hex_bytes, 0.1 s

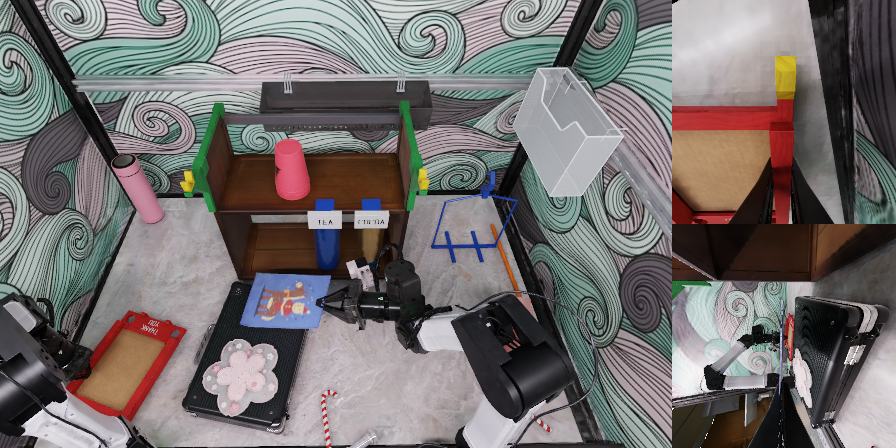R -35 732 409, -96 20 16, 20 98 -4, 2. L -560 844 308, 0 100 0, -95 0 31, 17. Camera 880, -1 76 65, 100 1 0

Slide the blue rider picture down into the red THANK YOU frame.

7F87F47D07EC7FE810FFF7FE7FE7E3800800800FFF
